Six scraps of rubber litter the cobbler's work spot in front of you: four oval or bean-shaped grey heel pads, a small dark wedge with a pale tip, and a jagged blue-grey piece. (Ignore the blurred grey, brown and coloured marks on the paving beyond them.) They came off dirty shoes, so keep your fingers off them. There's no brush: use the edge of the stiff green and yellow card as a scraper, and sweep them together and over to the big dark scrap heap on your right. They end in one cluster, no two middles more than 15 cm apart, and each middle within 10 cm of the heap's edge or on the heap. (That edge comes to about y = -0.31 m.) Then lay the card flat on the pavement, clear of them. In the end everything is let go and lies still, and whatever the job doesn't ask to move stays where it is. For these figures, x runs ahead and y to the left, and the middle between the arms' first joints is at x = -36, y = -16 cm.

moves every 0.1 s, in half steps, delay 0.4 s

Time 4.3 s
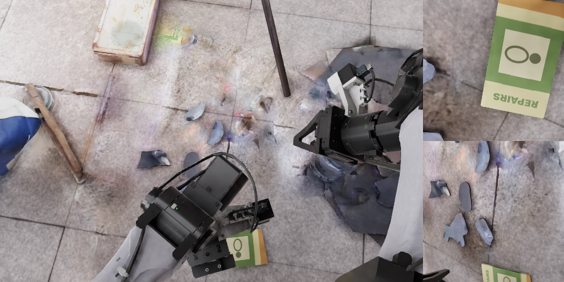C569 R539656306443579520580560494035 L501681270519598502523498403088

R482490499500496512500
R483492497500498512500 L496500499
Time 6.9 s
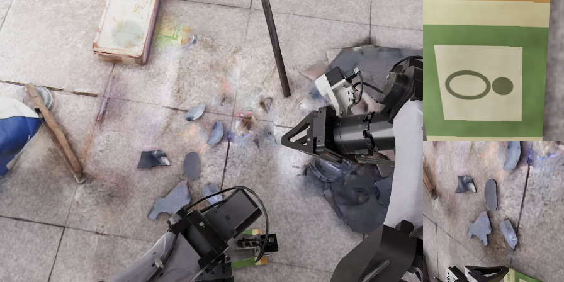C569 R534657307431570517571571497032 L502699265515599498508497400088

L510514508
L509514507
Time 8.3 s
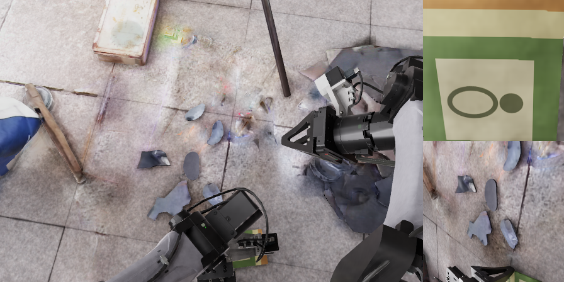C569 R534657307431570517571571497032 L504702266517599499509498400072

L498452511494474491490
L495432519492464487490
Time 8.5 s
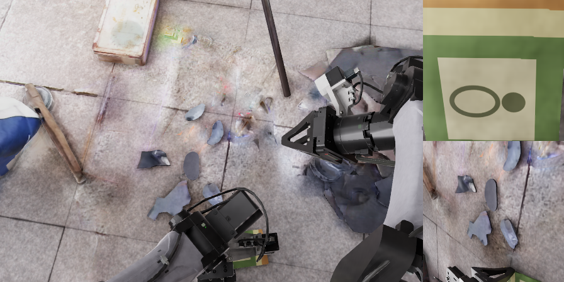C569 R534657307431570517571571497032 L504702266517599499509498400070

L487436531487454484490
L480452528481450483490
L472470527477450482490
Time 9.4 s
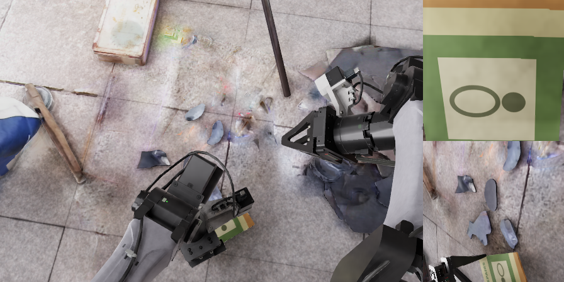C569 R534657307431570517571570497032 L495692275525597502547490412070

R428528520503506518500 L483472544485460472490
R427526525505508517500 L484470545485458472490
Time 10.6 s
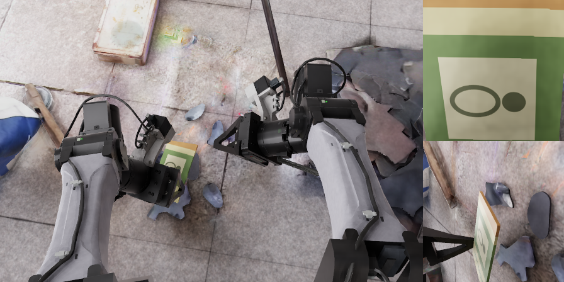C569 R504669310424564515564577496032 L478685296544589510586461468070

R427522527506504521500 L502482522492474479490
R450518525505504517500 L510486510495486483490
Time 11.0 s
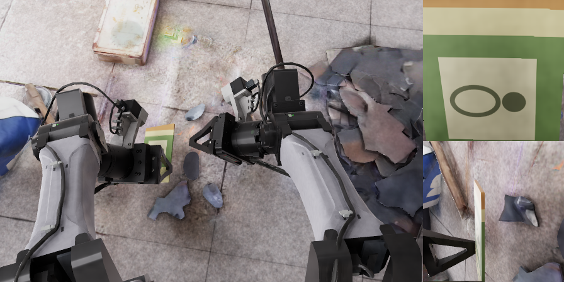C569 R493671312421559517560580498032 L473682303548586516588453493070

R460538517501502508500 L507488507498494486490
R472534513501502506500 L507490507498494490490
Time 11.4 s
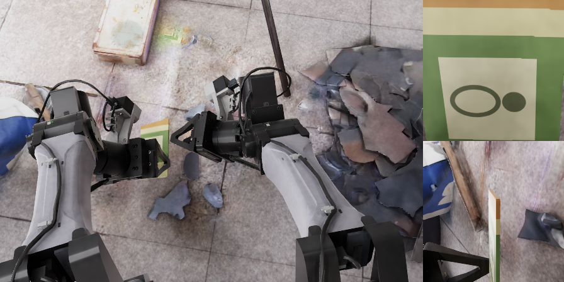C569 R485672315419555519556583499032 L473682304549585518587450499070

R484536513
R484540511
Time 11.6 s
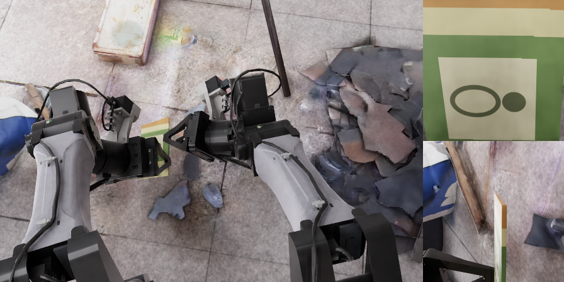C569 R481673315418553519554584499032 L473681304551584518585448500070

R486538511
R488538510
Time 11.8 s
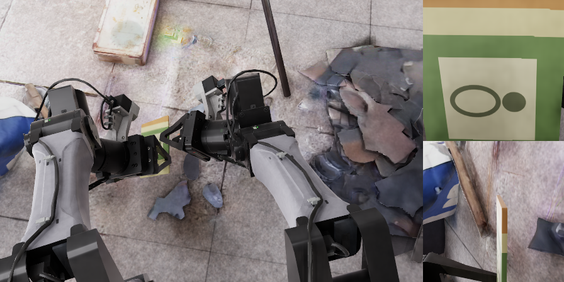C569 R480674316417553519553585499032 L473680304553583518584446502070

R488538510
R493536509500502500468
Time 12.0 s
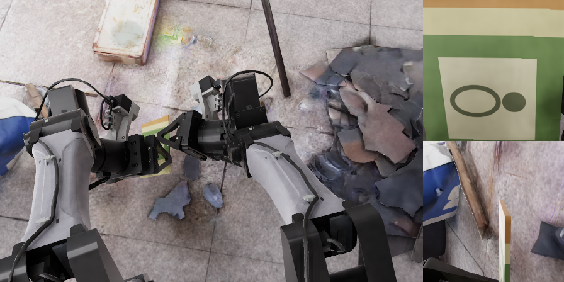C569 R478674316417552519553585499032 L474680304553583518584446502070

R497534507500502500468
R497526505500500502487
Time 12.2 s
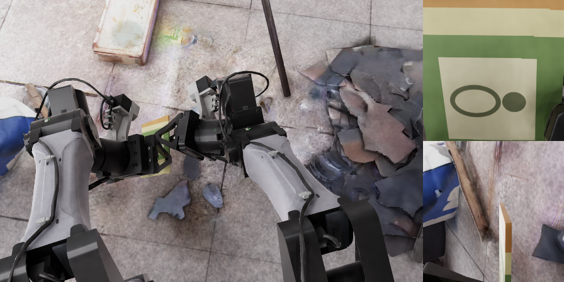C569 R477675317417552519553585499032 L474680304553583518584446502070

R494518501 L502504498
R494518501 L502504498
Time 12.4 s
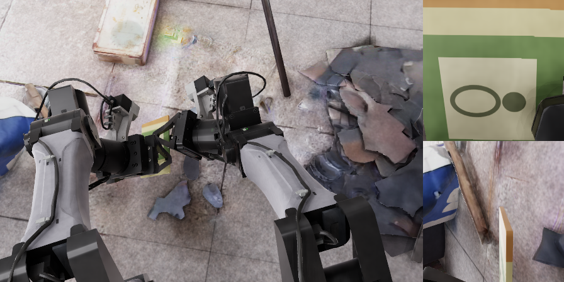C569 R476676317417553519553584499023 L474680305553583518584446502070

R494518501 L502504498
R496518501 L502504498
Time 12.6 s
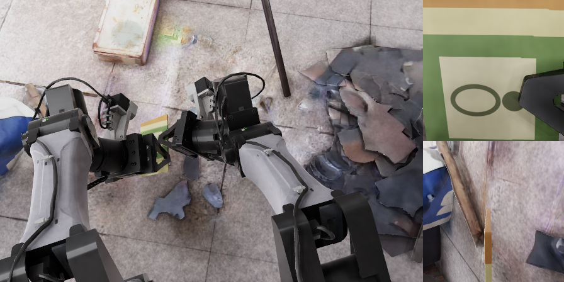C569 R476677318418554520554584498003 L473680305553583519584446503070

R496516503 L504502497
R500512502 L506500499
R502512502 L508500499
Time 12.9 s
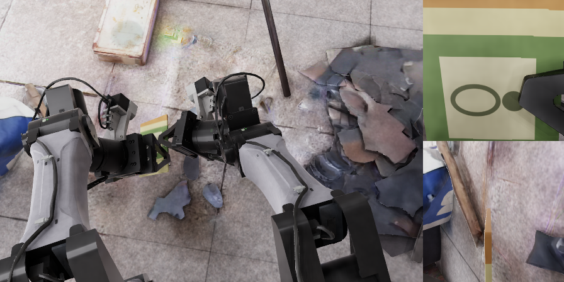C569 R476678318418553520554584498003 L473680305552583519584446503070

R504510499 L508498497
R504510499 L508498497501504494490
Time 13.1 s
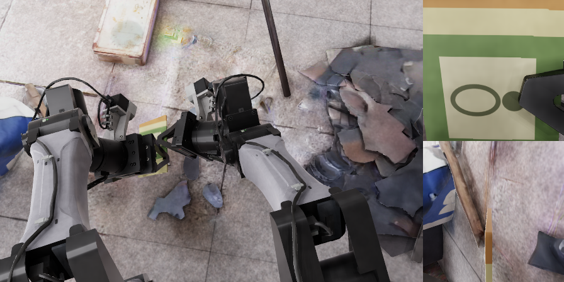C569 R475678318417552519552585499003 L472680305551584519585447504070

R504510499 L508498497501502494490
R504508499 L508498497501502494490
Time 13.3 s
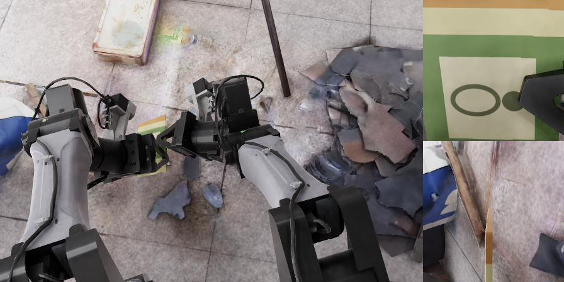C569 R475678318416551519551586499003 L472681305551584519585448504070

R504508501 L508496497
R502506502 L508496499
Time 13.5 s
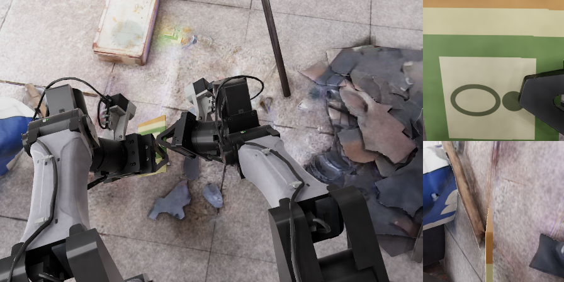C569 R475678318416550519551586499003 L472681305551584519585448504070

R502506502 L508496499
R502506502 L508496499501502496515
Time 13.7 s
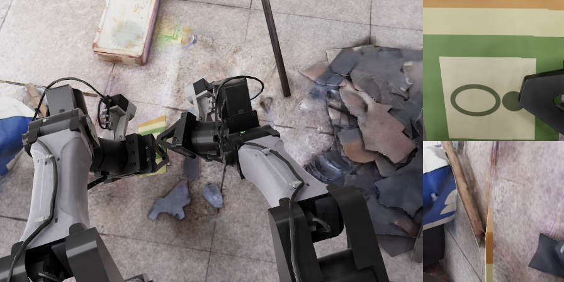C569 R475679318416551519551586499003 L472681305551584519585448504070

R502506502 L508496499501502496515
R504506501 L506496499501502496511
hold
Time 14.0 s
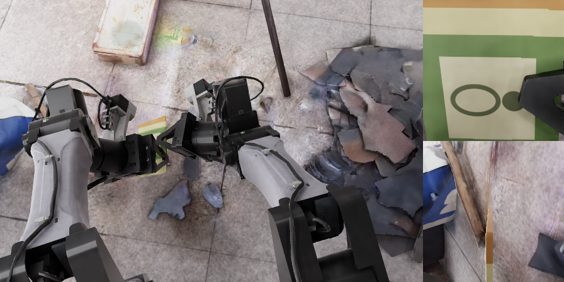C569 R475679318416551519551586499003 L472681305551584519585448504070

hold
hold
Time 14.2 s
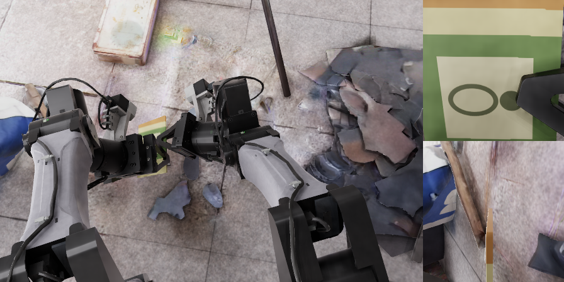C569 R475679318416551519552586499003 L473681305552584519585447503078

L487476494
L474456490
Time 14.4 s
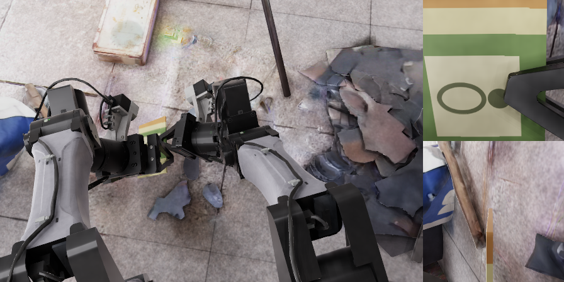C569 R475680318416551519552586499003 L473681305552583519584446502084

L460418491504496501500
L444392495512494508500
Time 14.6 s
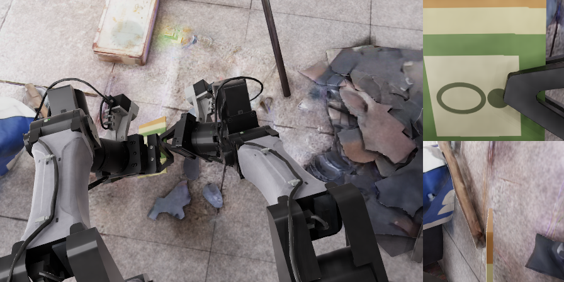C569 R475680318416551519552586499003 L473681305552583518584446502084

R499494496 L439378500521492517500
R497494494 L441372498528490522500
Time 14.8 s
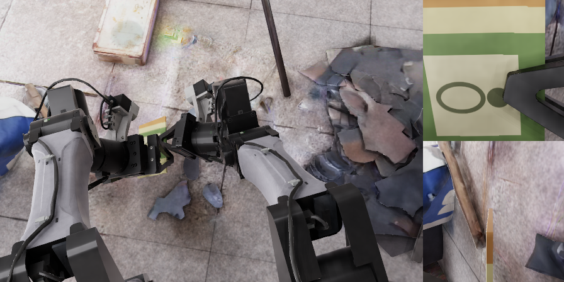C569 R475680318417552520552585499003 L473680304553583518584446502084

R479494494500494490498 L445372499530488523500
R458494491504490475498 L445374501530484523500
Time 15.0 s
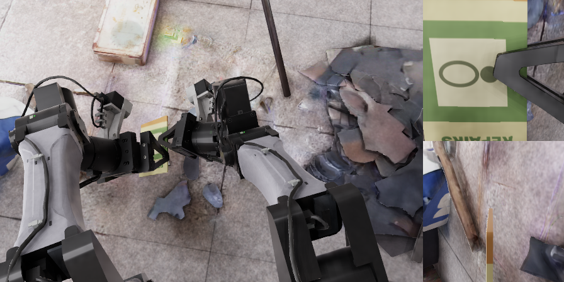C569 R476680318418553521554584499003 L471674304555581520582443502084

R430490492506486454498 L444376506530484523500
R415486501512484439498 L444376508530482523500
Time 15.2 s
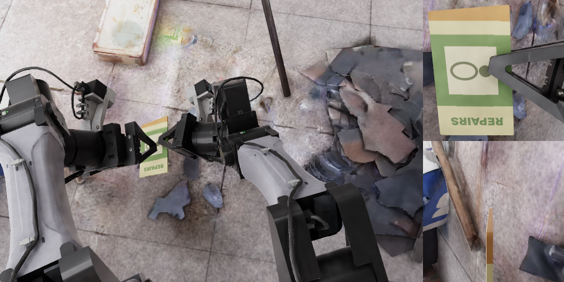C569 R476681318418553520554584498003 L466664306553580527583445501084

R415496501512484429498 L443374510533482525500
R426516496506488420498 L443374510533480525500
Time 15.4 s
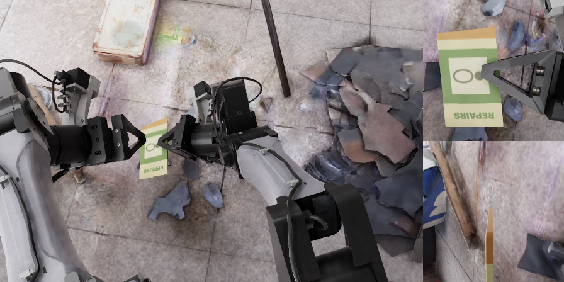C569 R475682317419556518556583498003 L463654306549579536585448499084

R452540492502492420498 L443372508535480526500
R470552493503494424498 L443370508535480524500
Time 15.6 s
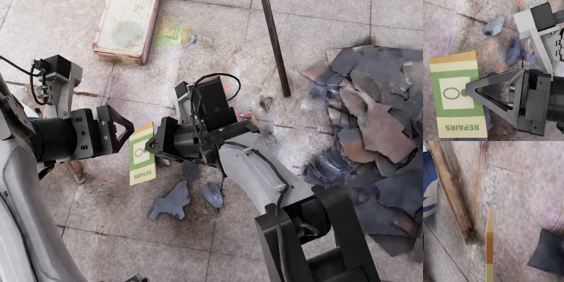C569 R467680315424563515564576504003 L459644308545578544587450498084

R510566498501500445498 L441370510535478524500
R534570506500504464498 L440372515534478522500
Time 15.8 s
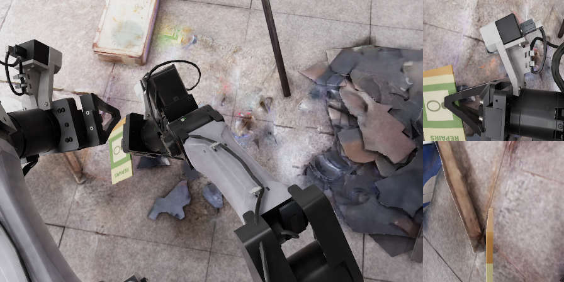C569 R456677315433573514574566514003 L456635309541575552589454497084

R544560511501506480498 L450420515521482517500
R542554517502506487498 L461464511508484509500
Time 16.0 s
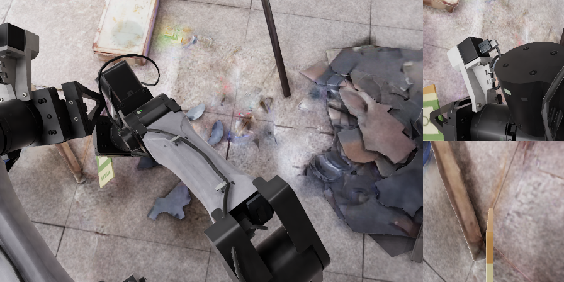C569 R449679314446583512583552519003 L452625310536571561591458496084

R545550523502506489498 L471494507499486504500
R544542531505508491498 L470498505499486506500
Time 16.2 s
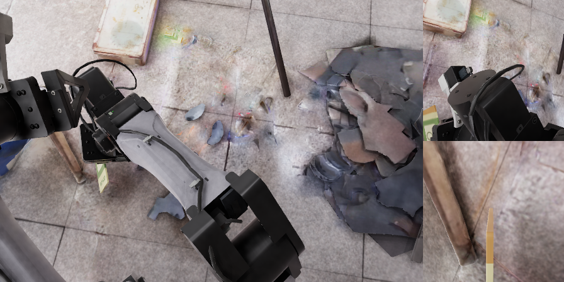C569 R447683312456589511589541521003 L450614310530566569593463495084

R563540536504510485498 L471494507501486508500
R584544540502514477498 L471494507501486508500
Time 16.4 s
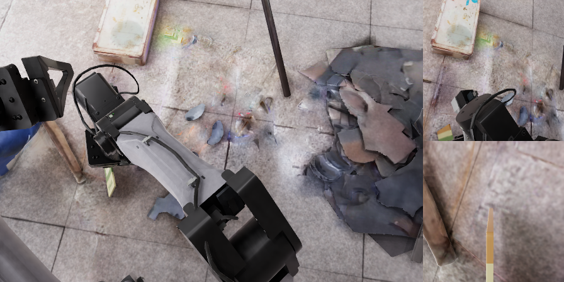C569 R450687311461592509591536520003 L448607311527562574594466494084

R607544542502518475498 L471494507502488510500
R627542541503522473498 L473494507502490512500
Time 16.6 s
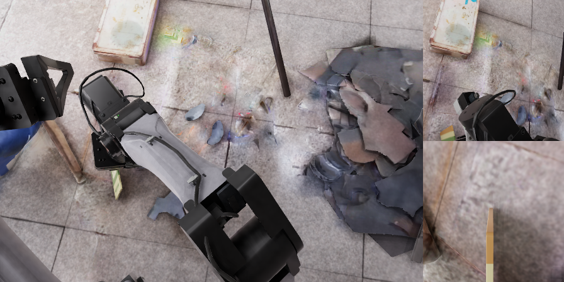C569 R452689311462592508591536521003 L448607311527562574594465494084

R643540538503526473498 L477494506502492512500
R652540535503530471498 L483494505501496508500
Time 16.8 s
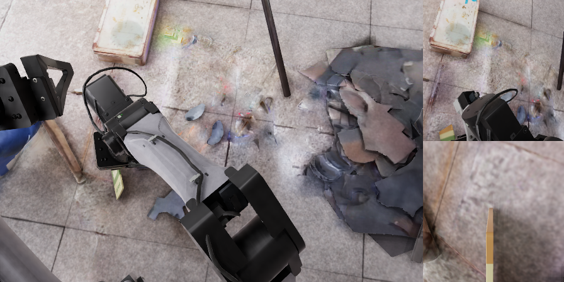C569 R453689311460592508590537522003 L448607311527562574593464495084

R653538528501532469498 L490496504
R648536521499530470498 L494498503
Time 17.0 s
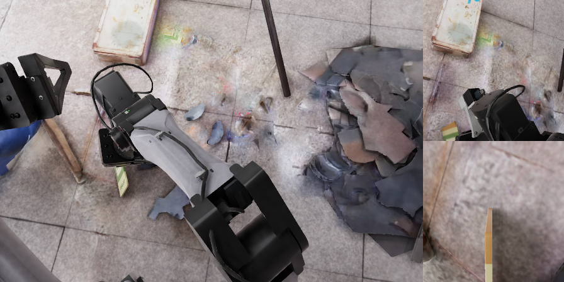C569 R455689313459591507589539522003 L447607311525562574593465498084

R644534514497530472498
R645534507497530472498
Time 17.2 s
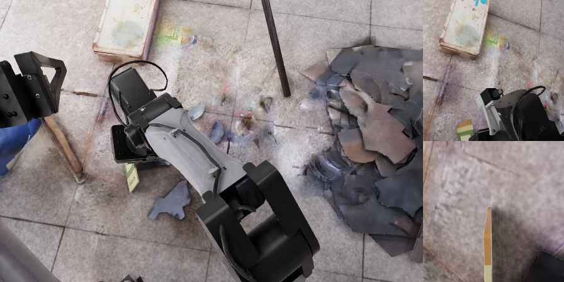C569 R461690315458590510590539520003 L445607312522563575594467500084

R647534503497530472498
R644534499495530470498
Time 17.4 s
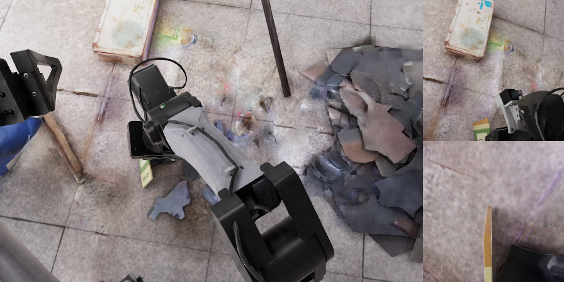C569 R468690317459591512591539516003 L444606312521563575595468500084

R643534494495530470498
R640532490493528471498
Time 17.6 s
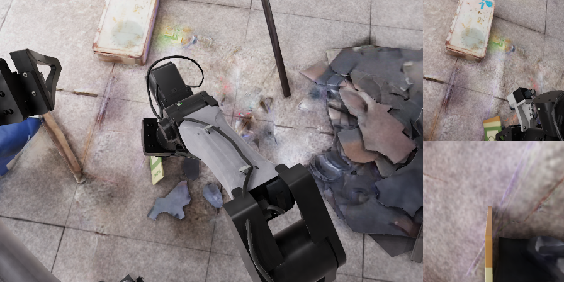C569 R475690318460590514591539512003 L444606312521563575595468501084

R644532485493526471498
R641532482491524473498
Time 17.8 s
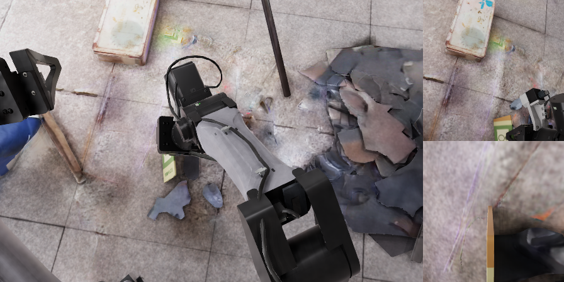C569 R482690319460590516592539507003 L444606312521563575595468501084

R640532476491520473498
R640532474491518473498
